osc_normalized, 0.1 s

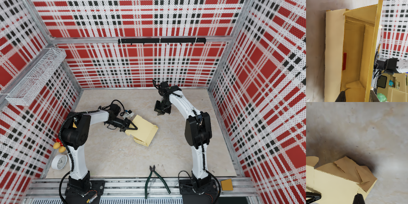R 395 -102 132, 6 33 -94, -18 -92 -34, 0. L 317 55 69, -19 -90 -39, -11 -38 92, 28. Camera -120 -68 875, 64 0 -77, -1 -100 -1

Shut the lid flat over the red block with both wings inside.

[0.000, 0.000, 0.000, 0.000, 0.000, 0.000, 1.00, 0.001, -0.001, 0.004, -0.001, -0.004, 0.003, 0.36]
